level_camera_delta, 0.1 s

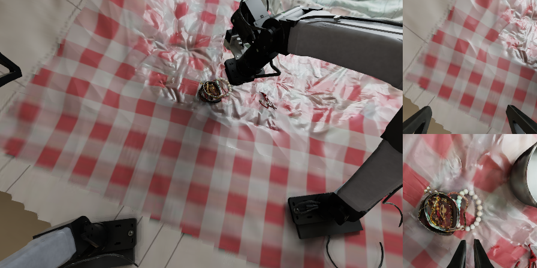R 122 481 352, -18 96 23, 92 9 38, 11. L -320 239 175, -5 87 49, 99 -2 13, 92. Camera 554, 4 94 33, 100 -4 0

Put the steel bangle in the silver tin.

R461498505496522505499 L500500500
